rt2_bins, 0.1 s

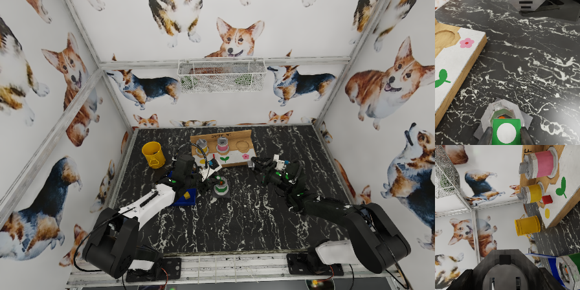R 347 -98 185, 71 69 -13, -17 0 -98, 54. L 305 60 141, 35 -77 -54, -91 -41 -2, 23. Camera -119 58 878, 64 -1 -77, -3 -100 -1

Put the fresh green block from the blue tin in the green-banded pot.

0 128 128 128 128 128 128 137 128 128 120 125 128 129 221
